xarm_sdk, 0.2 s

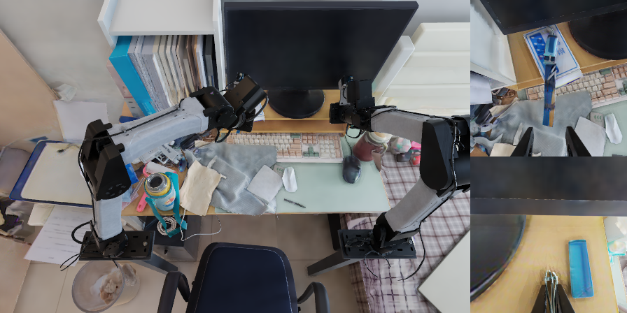R 439 -327 139, 67 -1 -74, 1 -100 2, 11. L 336 18 245, 59 -16 -79, -25 -97 0, 33. Camera -153 28 895, 48 1 -88, 0 -100 -1
right.set_servo_cartesian([439.2, -327.3, 138.7, 178.4, -42.4, 1.5])
right.set_gripper_position(103)
left.set_servo_cartesian([336.2, 17.6, 245.1, 179.8, -37.4, -14.6])
left.set_gripper_position(297)

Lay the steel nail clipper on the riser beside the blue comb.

right.set_servo_cartesian([456.5, -323.7, 140.4, 180.7, -46.3, -0.1])
right.set_gripper_position(67)
left.set_servo_cartesian([336.2, 17.6, 245.1, 179.8, -37.5, -14.5])
left.set_gripper_position(302)
